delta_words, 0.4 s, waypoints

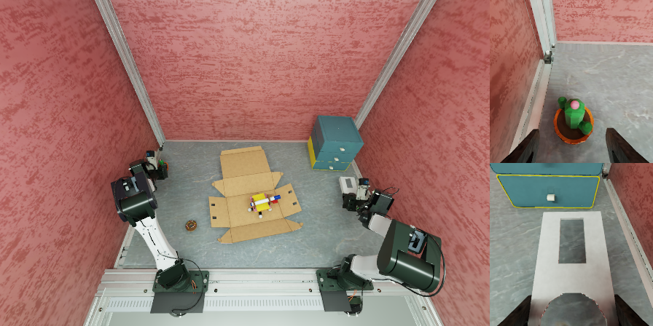R 506 790 460, 8 58 81, 100 -4 -7, 66. L -427 805 634, -4 46 89, 100 -1 4, 66. Camera 869, 1 77 64, 100 -2 0

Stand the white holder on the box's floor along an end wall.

R left 50 up 10 near 20 tipnear 4 cw 3 tipleft 3 close 10 L right 0 tipaway 0 open 1
